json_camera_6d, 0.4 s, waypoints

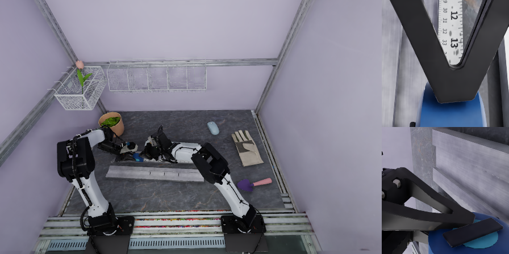R -281 157 899, -90 26 35, 43 57 70, 0. L -323 173 923, 70 46 55, -2 77 -63, 28. Camera 877, 0 -63 -77
{"right": {"position": [-0.281, 0.157, 0.899], "rotation": [0.014, -0.781, 0.624, 0.432, 0.568, 0.701], "gripper": 0.000}, "left": {"position": [-0.323, 0.173, 0.923], "rotation": [0.718, -0.429, -0.548, -0.020, 0.775, -0.632], "gripper": 0.028}}

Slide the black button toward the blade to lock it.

{"right": {"position": [-0.266, 0.170, 0.913], "rotation": [0.026, -0.772, 0.635, 0.468, 0.570, 0.675], "gripper": 0.000}, "left": {"position": [-0.322, 0.172, 0.923], "rotation": [0.722, -0.426, -0.545, -0.018, 0.776, -0.631], "gripper": 0.000}}
